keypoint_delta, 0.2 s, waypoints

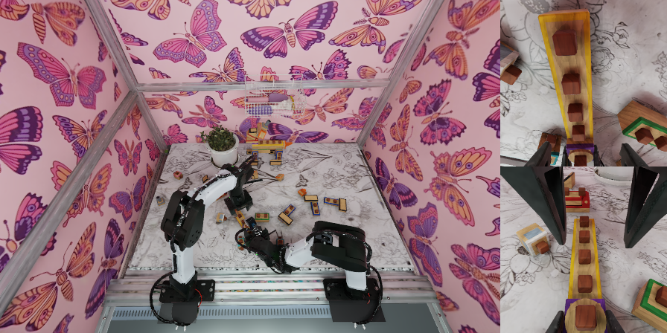R -23 864 345, -48 40 78, 85 -1 53, 30. L -52 830 405, 10 99 -13, 88 -3 47, 53. Camera 908, -1 79 62, 100 2 0

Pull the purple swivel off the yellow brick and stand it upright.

R505502500528494520476495487 L503514498504499497499497488
